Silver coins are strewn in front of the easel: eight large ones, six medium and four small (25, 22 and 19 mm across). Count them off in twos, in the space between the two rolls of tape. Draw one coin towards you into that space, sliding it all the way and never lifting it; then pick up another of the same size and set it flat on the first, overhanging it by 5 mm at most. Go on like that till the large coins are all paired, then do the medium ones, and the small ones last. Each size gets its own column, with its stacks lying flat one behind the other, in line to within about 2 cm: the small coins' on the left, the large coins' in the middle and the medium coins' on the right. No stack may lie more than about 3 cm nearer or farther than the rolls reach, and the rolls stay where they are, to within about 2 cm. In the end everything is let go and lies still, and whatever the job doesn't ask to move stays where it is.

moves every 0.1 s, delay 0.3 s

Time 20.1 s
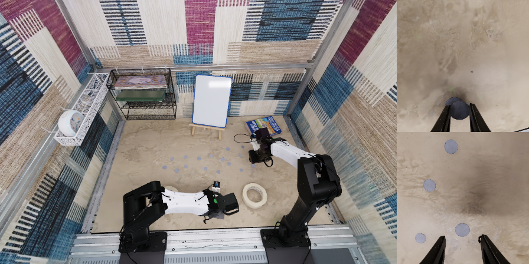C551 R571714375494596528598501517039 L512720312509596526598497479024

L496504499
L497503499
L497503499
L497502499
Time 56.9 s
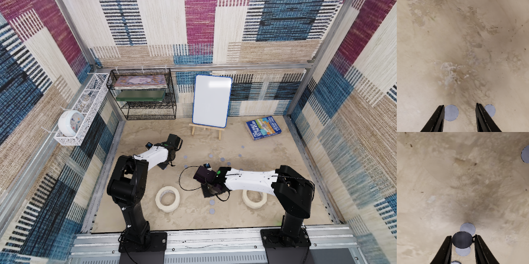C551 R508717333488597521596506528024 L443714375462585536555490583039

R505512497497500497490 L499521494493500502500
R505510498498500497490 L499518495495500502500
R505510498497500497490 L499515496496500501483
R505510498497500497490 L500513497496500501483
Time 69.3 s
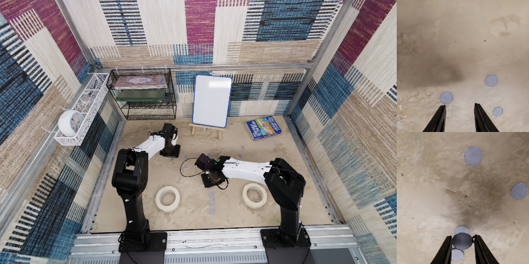C551 R508718343487598518595507531024 L461716383512596524598492481036

R498492503504502500490 L481494511503497508500
R497491503504501501490 L481493511504497508500
R497489503504500501490 L481492511504496508500
R496486504504500502490 L480492511504496508500
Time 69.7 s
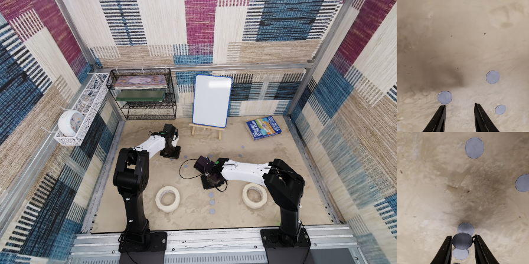C551 R508719342488598518596506528024 L461717383513597522597492479036

R496485504504500502490 L480492511504496508500
R495485504505500502490 L482492511504496508500
R495486504505500502490 L485494508503497508500
R496486504504500502490 L489497504502498506500
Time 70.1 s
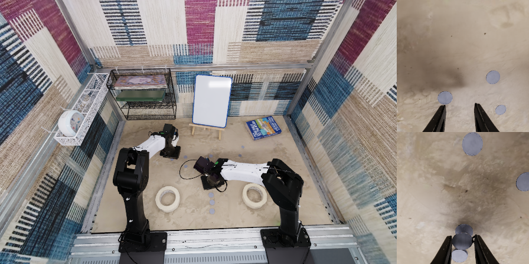C551 R508719342489598517596506528024 L460717383512597523598492479036

R496486504504500502490 L493499501500499504500
R496486504503501503490 L496500500
R496487503503501503490 L498500500
R496489503502500502490
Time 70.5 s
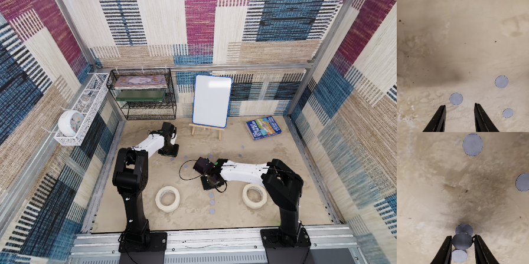C551 R508719342490598519596504528024 L457715385507596526598498481036

R497494502
hold
R502503498
R503503498
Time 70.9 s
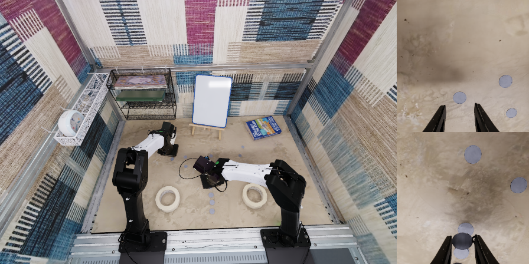C551 R507715344487597522596506528024 L456715385505597525598499482036

R502503498
R502503498
R502503499
R501502499
R501502499
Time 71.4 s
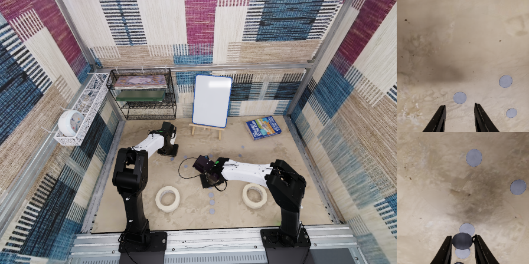C551 R507715343488597522596506528024 L456715386505597525598499482036

R501502499
R501502499
R503511499498500498490
R505519498496500496490
R506523498496500495490
R507526497495500494490
R506521498496500495490
R505516498497500497490
R504512499498500498490
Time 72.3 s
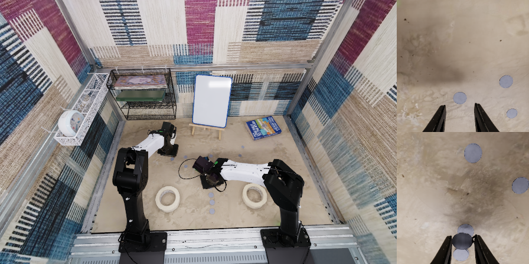C551 R508719343491598520596504528024 L456715385505597525598499482036

R503510499
R503510499
R503510499
R504510499
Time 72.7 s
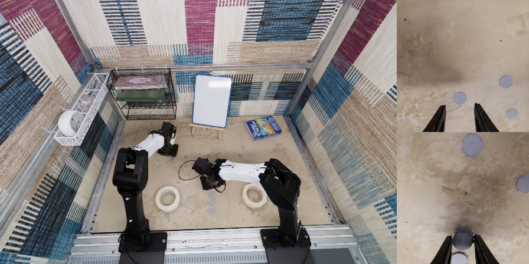C551 R508721342492598519596502528024 L456715385505597525598499482036

R503510499
R503509499
R502506500
R500502500
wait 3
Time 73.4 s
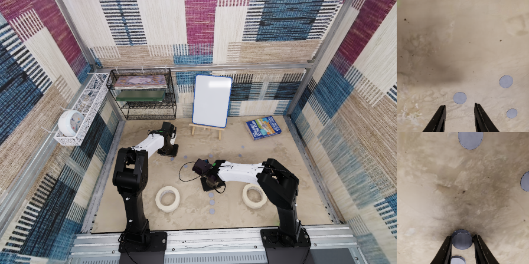C551 R509723342494598518596501528024 L456715385505597525598499482036

hold
hold
R500500500500500500514
R500500500500500500514
R500500500500500500511
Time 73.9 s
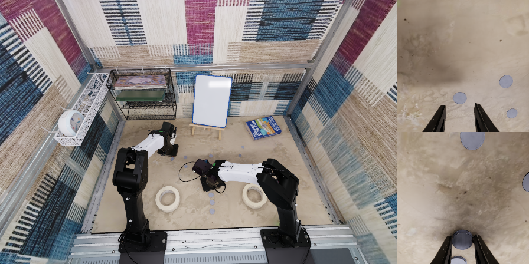C551 R509723342493598517596502528024 L456715385505597525598499482036

hold
hold
hold
R498490503501500502500
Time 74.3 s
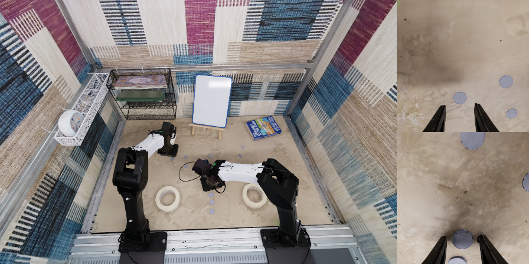C551 R509723342493598517596502528037 L456715385505597525598499482036

R496479505503500505500
R494469507505501508500
R493459510508501510500
R496460515509502510509
R501468519510502509509
R510480530513504506505
R517487539517506505500
R520487551522507506500
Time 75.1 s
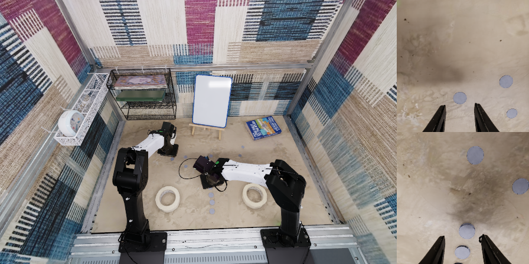C551 R507714344485596523596508528045 L456715385505597525598499482036

R520483559526508507500
R516483560526507507500
R513483557526506506500
R508489544520504504500
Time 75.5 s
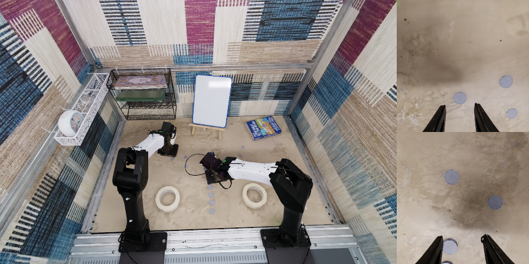C551 R515717354486593535597506523045 L456715385505597525598499482036

R505496533515503502500
R501498522510502501500
R501502514507502500500
R502504509504502499500
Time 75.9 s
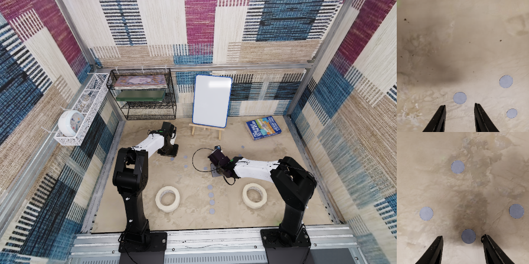C551 R519717366485585550598506520045 L456715385505597525598499482036

R503504507503502498500
R503504506502501498500
R503505506
R502505505502501498500
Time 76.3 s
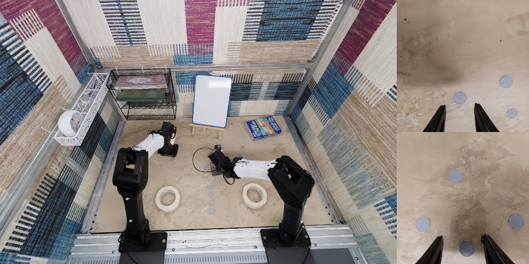C551 R519719368486584552598504520045 L456715385505597525598499482036

R503506505501502498500
R503506504
R503505504
R503503505502502499475
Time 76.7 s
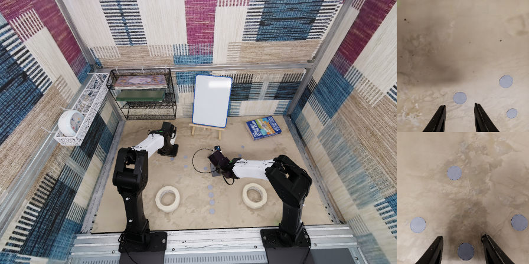C551 R520722368487585551598503520045 L456715385505597525598499482036

R503502505502502499475
R502501505502502499486
R502501504
R502501504
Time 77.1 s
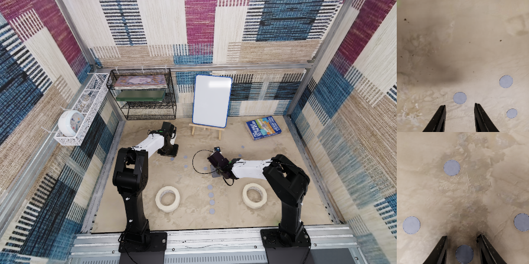C551 R520723367488585551598501520021 L456715385505597525598499482036

R502501504
R502501504
R502501503
R502501502
R502501501
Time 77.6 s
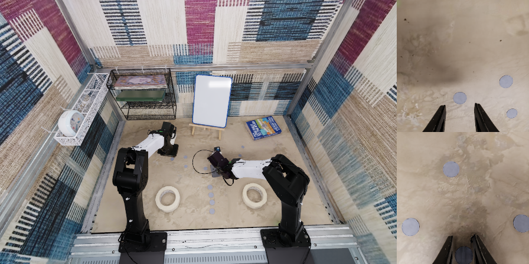C551 R520723368489585552598501520021 L456715385505597525598499482036

hold
hold
hold
hold
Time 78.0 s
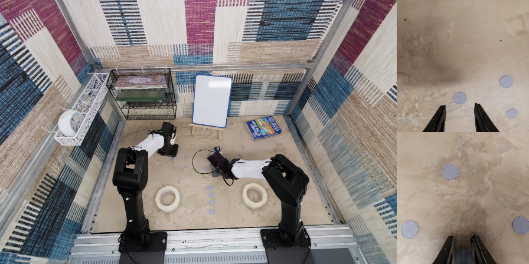C551 R520723369489584552598501519021 L456715386505597525598499482036

R501499496 L500504500
R501498493 L500508499498500501500
R502497485500500500500 L500514497497500501500
R503497477 L500519495495500501500
R506497466 L500519495495500501500
R505498457498498500500 L500518494495500501500
R504498451498498500500 L500514495496500501500
R504498449497498501500 L500512496496500501500
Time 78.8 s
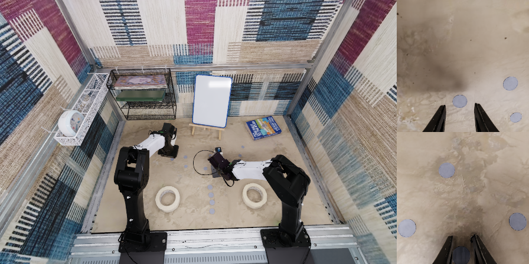C551 R522723366490584554599500517021 L456719385505597522598499482036

R504498448498498501500 L500509496
R505498448497498501500 L501508497
R506498448 L501505497
R507498449 L501504497
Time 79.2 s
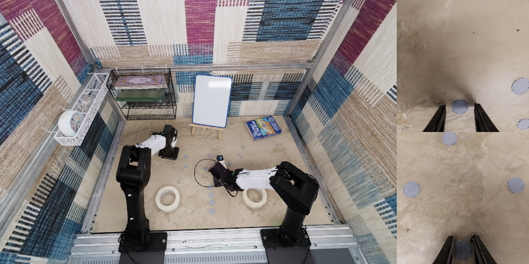C551 R523723352489584554598500519021 L456723384504598519598499482036

R508498451498499500500 L501504497
R508498452 L501504497
R509499457 L501504497
R510501461 L501504497
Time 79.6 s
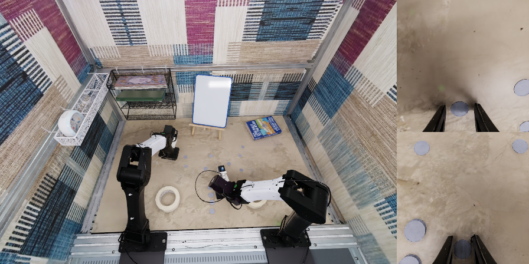C551 R524723338488584553598501521021 L456723384504598518598499482036

R510502470498501499500 L501503497
R510503475 L500503497
R509502481497500499500 L500503497
R509501482497499499500 L500502498
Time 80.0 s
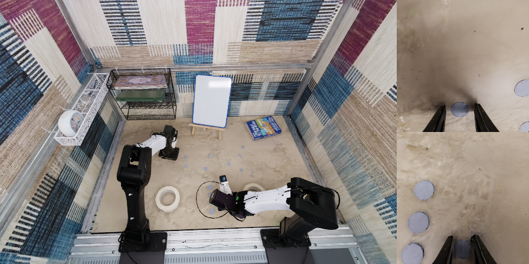C551 R524723327487583554598501522021 L456724384504598518598499482036

R508501485496499499500 L500502498
R506501487496498499500 L499502498
R506501489496498499500 L499502498
R506501489496498499500 L499502498
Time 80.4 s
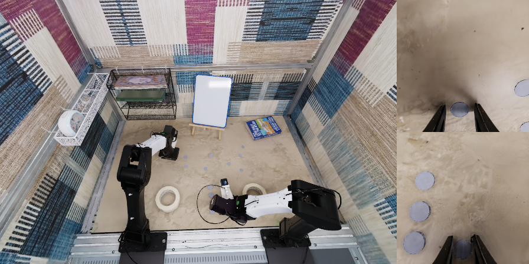C551 R525723325488583555598501521021 L456724384504598518598499482036

R505501489496498499500 L500502498
R505501489496498499500 L500502498
R504501491497498499500 L499502498
R503501493 L499502498
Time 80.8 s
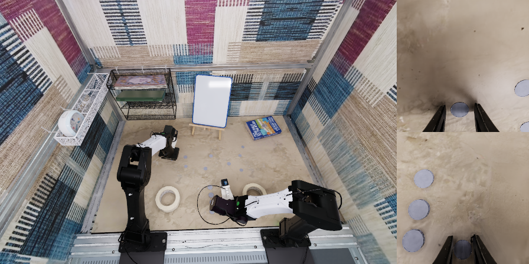C551 R525723324488583554598501520021 L456724384504598518598499482036

R501501496 L499502498
R500501498 L500502498
L500502498
L500502498
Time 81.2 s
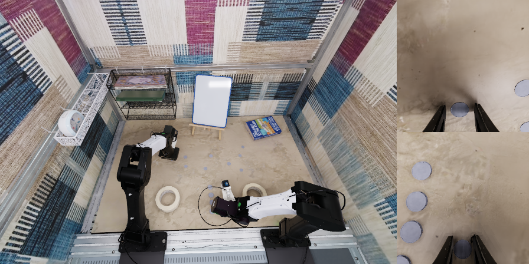C551 R526723322488584552598501522021 L456724384504598518598499482036

L499502498
R495486504503500506516 L499502498499500500476
R490472508507500512516 L499502498499500500476
R487459512509501517509 L501502498499500500487
R480449517511501520500 L501502498499500500492
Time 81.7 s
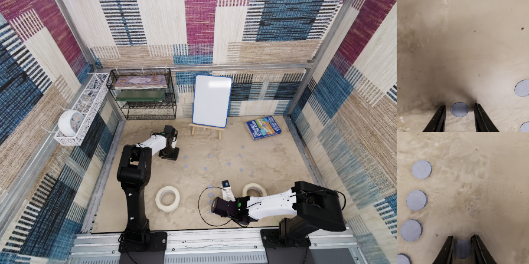C551 R527723322487585552598501522027 L455724384503598519598500482026

R483456525510501517500 L501502498499500500492
R488466531510502512500 L500502498499500500492
R493477548510501506500 L500489501502500499490
R496482562511500503500 L501476505506500498490
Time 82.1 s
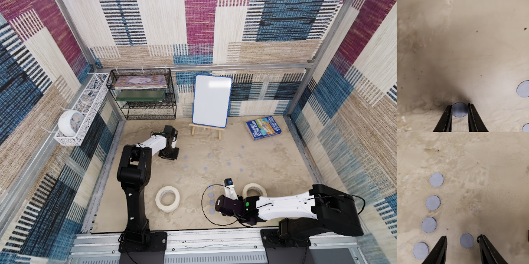C551 R525713322475580555596514523036 L455724384503598519598500482021

R496483578511499501500 L504464507509500498490
R494483586511496500500 L507453508512500497490
R490479591512494501500 L512449506514500497490
R489476593512493501500 L519448505515500496490
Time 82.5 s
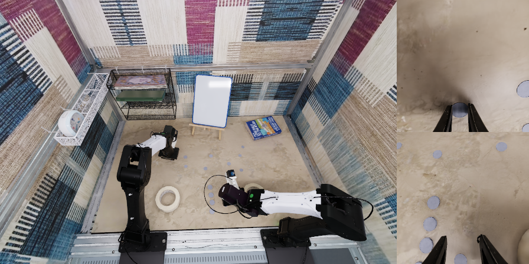C551 R529713336479579558597512519036 L455724383503598518598500482021

R490477593512492501500 L535456491514501496490
R491478593511492500500 L547465481512501495490
R494479585511493500500 L559471468510500494490
R495480577510494500500 L564471466511499493490
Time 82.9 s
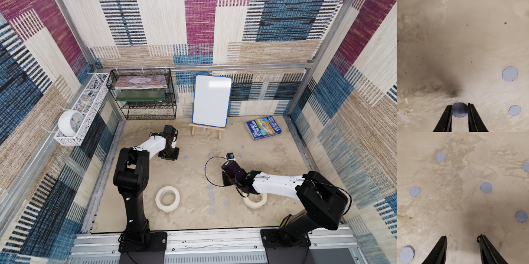C551 R531713361481579558598507521036 L459717380505597522598500481021

R496484559509495500500 L566470465511497492490
R496489546507496500500 L567469465511496492490
R498493530506497500500 L567470464510494491490
R498495522505499500500 L567472462509494491490
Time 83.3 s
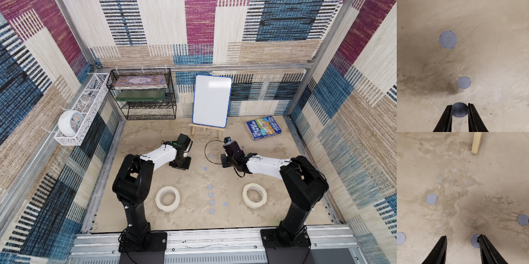C551 R531712382480578559597506526036 L479717362508598520597497475021

R499492518506500500500 L567473460507493491490
R500489519506501501500 L567473459506493491490
R499487519507502501500 L567473458504493491490
R499487520507502502500 L568475459503493492490
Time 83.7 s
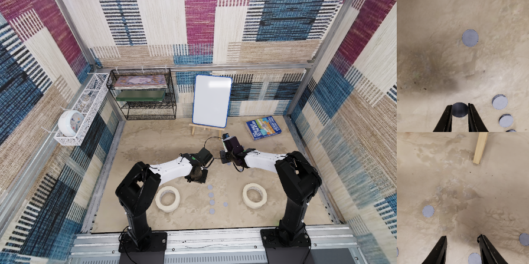C551 R531714385479579558596505529036 L500716344511597520596495473021

R499487520507502502500 L561479463502493493490
R499487520507502502500 L553482466502493495490
R500488519507502501500 L537489478502493497490
R500490514506502501500 L527495487502494500490
